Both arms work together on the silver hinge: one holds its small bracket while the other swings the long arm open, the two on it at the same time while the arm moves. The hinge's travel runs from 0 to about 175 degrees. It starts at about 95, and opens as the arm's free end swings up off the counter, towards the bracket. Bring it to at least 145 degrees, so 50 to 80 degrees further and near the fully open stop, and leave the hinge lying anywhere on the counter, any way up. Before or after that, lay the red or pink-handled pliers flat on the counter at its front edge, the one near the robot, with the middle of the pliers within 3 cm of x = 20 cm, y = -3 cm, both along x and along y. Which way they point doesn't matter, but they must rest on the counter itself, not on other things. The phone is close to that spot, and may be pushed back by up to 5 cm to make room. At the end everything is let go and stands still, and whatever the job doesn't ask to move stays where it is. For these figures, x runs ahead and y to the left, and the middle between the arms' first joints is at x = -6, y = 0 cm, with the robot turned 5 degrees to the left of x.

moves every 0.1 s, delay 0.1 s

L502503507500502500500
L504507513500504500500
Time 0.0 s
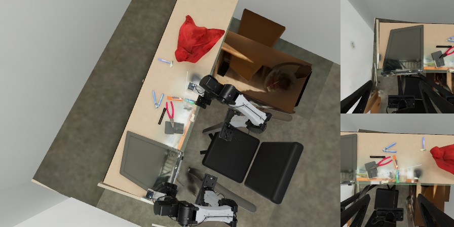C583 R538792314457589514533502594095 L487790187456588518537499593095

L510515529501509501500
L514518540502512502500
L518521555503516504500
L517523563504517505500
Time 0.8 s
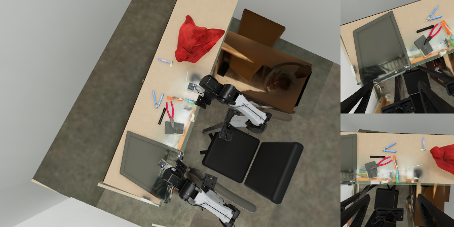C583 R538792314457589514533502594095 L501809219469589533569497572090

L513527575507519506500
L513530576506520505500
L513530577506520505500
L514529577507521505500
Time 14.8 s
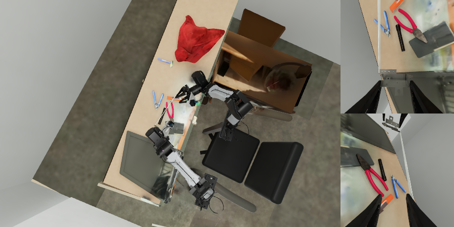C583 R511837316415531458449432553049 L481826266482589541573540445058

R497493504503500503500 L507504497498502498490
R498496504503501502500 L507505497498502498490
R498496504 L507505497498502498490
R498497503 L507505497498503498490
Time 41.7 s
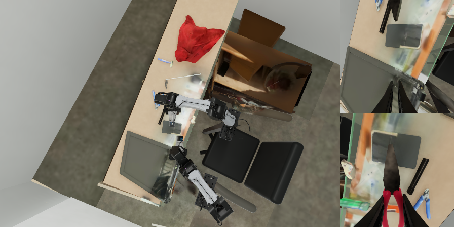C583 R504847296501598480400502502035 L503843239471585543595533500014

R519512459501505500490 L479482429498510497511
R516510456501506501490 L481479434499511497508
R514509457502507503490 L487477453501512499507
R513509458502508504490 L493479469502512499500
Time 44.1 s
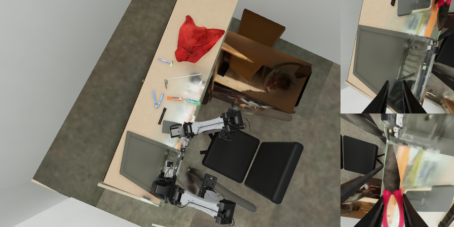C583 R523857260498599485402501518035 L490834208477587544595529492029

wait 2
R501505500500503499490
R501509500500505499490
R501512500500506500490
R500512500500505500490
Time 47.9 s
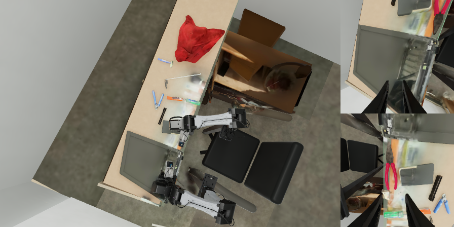C583 R522839268498599486404502528046 L490834208477587544595529492029

R502492501
R501494501
R501497500
hold
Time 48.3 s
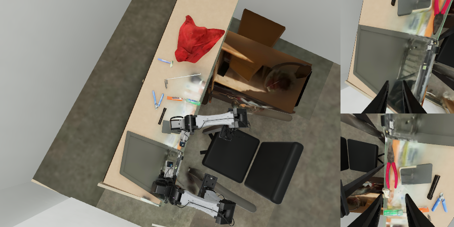C583 R523837268497599486404501526046 L490834208477587544595529492029

hold
hold
hold
hold
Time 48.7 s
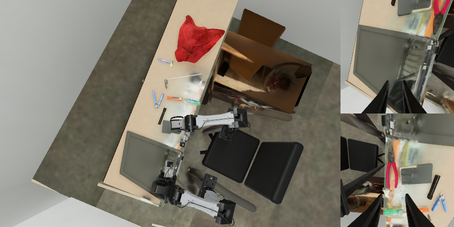C583 R523837268497599486403501526046 L490834208477587544595529492029

hold
hold
hold
hold
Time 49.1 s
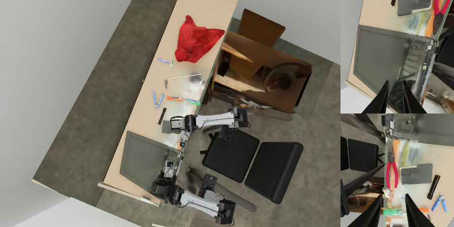C583 R523837268497599486403501526046 L490834208477587544595529492029

hold
hold
hold
hold
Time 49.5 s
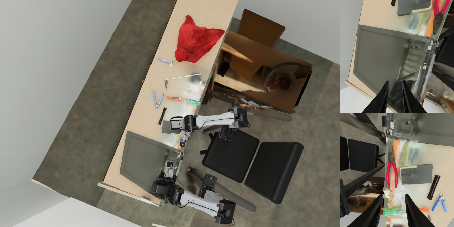C583 R523837268497599486403501526046 L490834208477587544595529492029

done
